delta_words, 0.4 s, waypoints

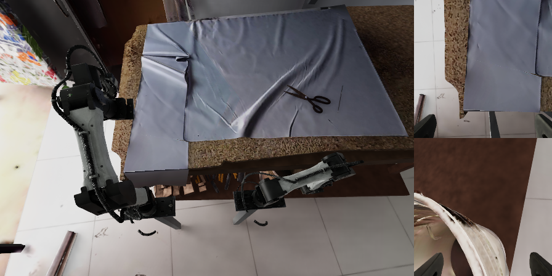R 608 1179 348, 57 72 39, 27 29 -92, 83. L -316 602 419, -5 89 45, 100 1 7, 94. Camera 1539, -1 88 47, 100 1 0

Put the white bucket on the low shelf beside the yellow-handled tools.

R left 10 down 19 near 27 tipnear 9 cw 2 tipleft 1 open 1 L right 0
